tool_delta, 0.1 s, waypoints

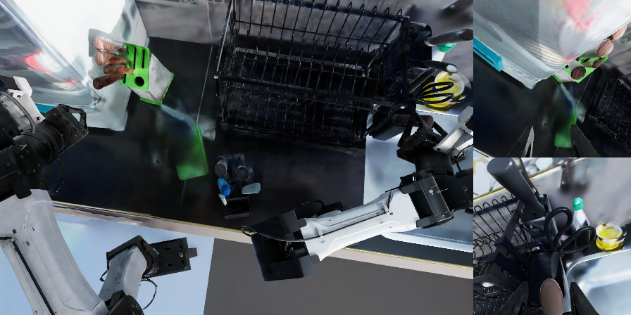R 389 578 244, 16 30 94, 91 31 -26, 43. L -318 554 238, -1 73 68, 84 -37 40, 40. Camera 837, 1 96 28, 100 -1 0

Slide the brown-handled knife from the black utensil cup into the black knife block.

R504505500497500497501 L500500500500501500501
